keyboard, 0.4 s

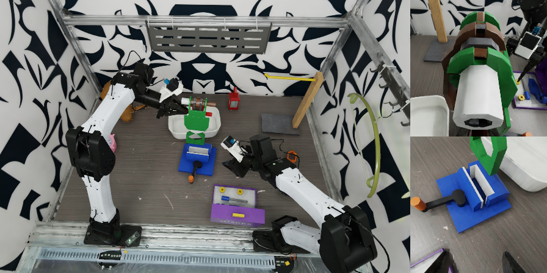R 92 777 427, -60 66 46, 59 -3 81, 50. L -73 632 546, 91 40 -10, -10 -2 -99, 12. Camera 925, 0 82 57, 100 0 0

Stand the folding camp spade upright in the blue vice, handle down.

R> d2 r1 L> a2 f26 i1 x12
